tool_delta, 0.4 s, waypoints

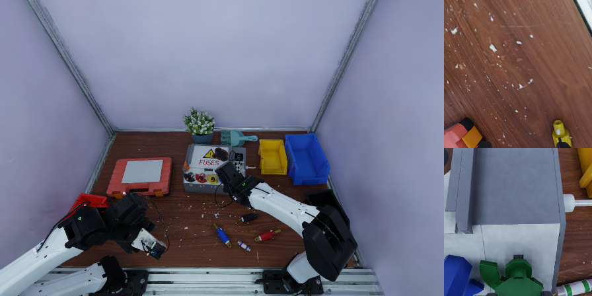R 56 740 448, 6 73 68, 100 1 -10, 30. L -244 707 226, 27 94 22, -51 33 -80, 43. Camera 877, -1 77 64, 100 1 0

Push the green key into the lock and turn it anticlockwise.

R500500503500500500488 L500500500500500500501
